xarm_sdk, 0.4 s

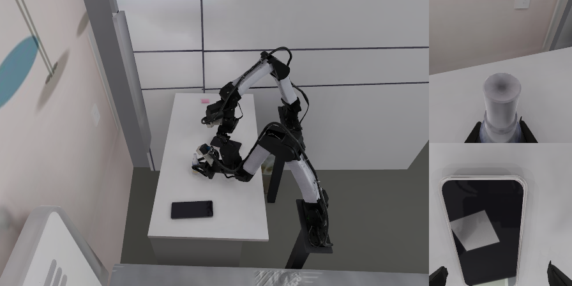R 339 -113 46, -1 0 -100, -34 -94 0, 92. L 477 71 53, 90 -33 -29, -34 -94 1, 31. Camera 370 914 1032, 2 -71 -71, -100 -3 0
right.set_servo_cartesian([339.3, -112.7, 46.2, 180.0, 0.3, -19.8])
right.set_gripper_position(850)
left.set_servo_cartesian([476.7, 71.0, 53.4, 177.9, -73.1, -17.6])
left.set_gripper_position(289)

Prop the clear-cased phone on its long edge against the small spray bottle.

right.set_servo_cartesian([346.1, -103.8, 46.5, 180.6, 0.4, -19.3])
left.set_servo_cartesian([475.1, 72.0, 50.4, 179.0, -72.3, -18.7])
left.set_gripper_position(0)
